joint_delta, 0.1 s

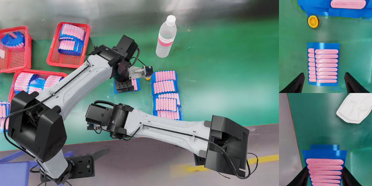R joints 69 120 90 -54 -1 -20, 148 84 45, 1 12 -99, 100 -3 1, 56. L joints -37 119 91 -54 7 51, 326 39 53, 3 -18 -98, -100 -3 -3, 72. Camera 101 12 700, 25 -2 -97, -10 -100 0

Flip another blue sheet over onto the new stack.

R495503504471496507495 L490552549441450474501
